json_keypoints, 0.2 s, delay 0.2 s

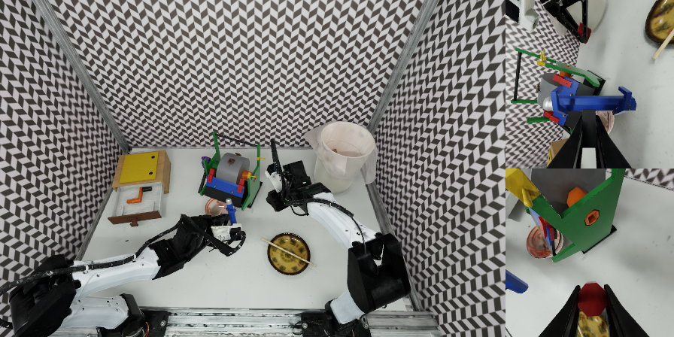R 367 -124 144, 44 43 -79, 55 -82 -14, 31. L 286 41 143, 77 -47 -43, -56 -18 -81, 16. Camera -103 -68 887, 63 2 -78, 1 -100 -1
{"right": {"points": [314.8, -176.0, 238.5, 353.0, -103.4, 147.2, 381.2, -145.3, 140.0]}, "left": {"points": [193.6, 97.3, 195.6, 275.7, 37.8, 129.0, 295.8, 44.1, 157.9]}}

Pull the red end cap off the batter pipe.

{"right": {"points": [336.1, -205.1, 193.4, 386.3, -139.0, 106.1, 399.4, -154.0, 104.6]}, "left": {"points": [197.7, 102.8, 194.4, 278.4, 41.5, 129.3, 291.7, 48.1, 142.7]}}
